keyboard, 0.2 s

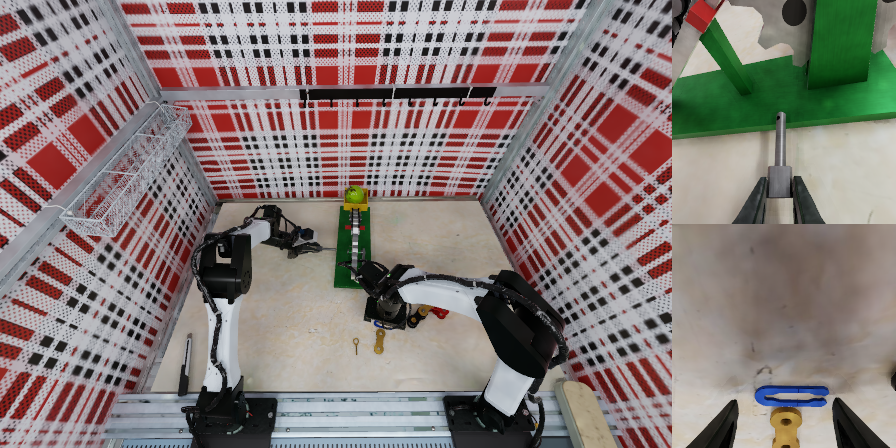R 130 783 275, -1 100 0, 97 1 -24, 66. L -79 759 524, 87 48 7, -6 25 -97, 18. Camera 806, -1 77 64, 100 1 0

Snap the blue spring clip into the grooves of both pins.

R> f4 x1 L> x15
